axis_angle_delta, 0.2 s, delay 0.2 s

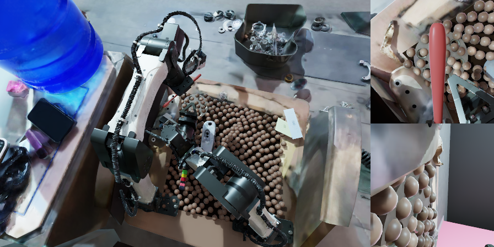R 369 116 47, 95 -2 -30, 30 -1 95, 83. L 402 142 186, 17 -15 -97, -64 -77 1, 10. Camera 87 17 776, 30 15 -94, 19 -98 -10

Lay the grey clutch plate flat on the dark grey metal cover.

right position: 0.7 -0.4 -0.2; rotation: -0.70 0.22 -0.68 1.5; gripper: 7.0
left position: 0.0 0.0 0.0; rotation: -0.99 0.04 -0.11 0.1; gripper: 0.0
